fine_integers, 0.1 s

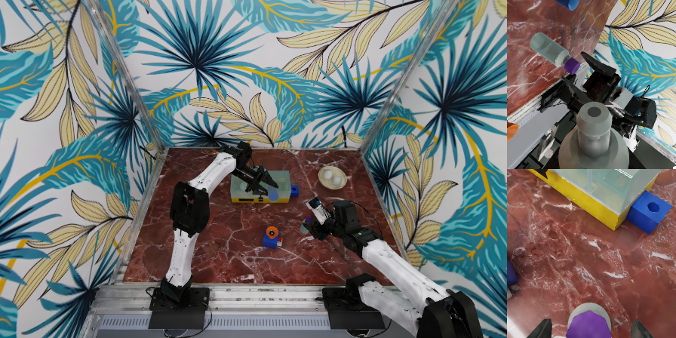R 258 -181 103, 56 45 -70, 63 -78 1, 59. L 336 -25 203, -36 -86 -38, 35 -50 80, 40. Camera -106 55 889, 62 -1 -78, 0 -100 1
25774,-18090,10337,-25290,-9002,-10636,5949,33555,-2544,20345,20034,1437,-6055,4003

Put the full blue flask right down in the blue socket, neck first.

24553,-18564,14319,-24652,-9714,-11221,5998,34349,-3969,20726,20135,4134,-7734,2922
